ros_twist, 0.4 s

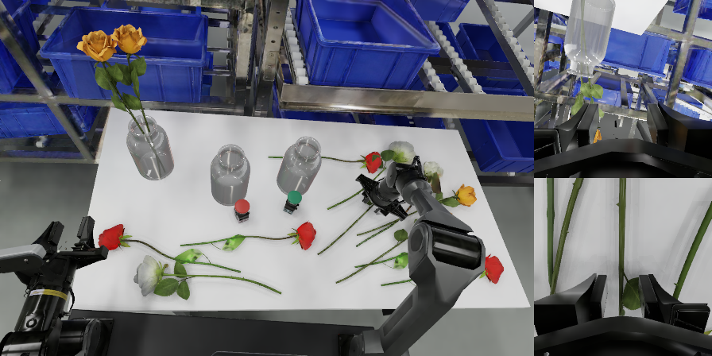R 391 -382 31, 11 -10 -99, 69 73 0, 31. L 189 325 211, 96 13 -24, -18 96 -22, 47. Camera -2 15 845, 48 -9 -88, 5 -99 13

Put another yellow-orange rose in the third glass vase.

right_twist: {linear: {x: 0.001, y: -0.001, z: -0.016}, angular: {x: -0.01, y: -0.01, z: 0.01}}
right_gripper: {position: 0.000}
left_twist: {linear: {x: 0.000, y: 0.000, z: 0.000}, angular: {x: 0.00, y: 0.00, z: 0.00}}
left_gripper: {position: 0.048}
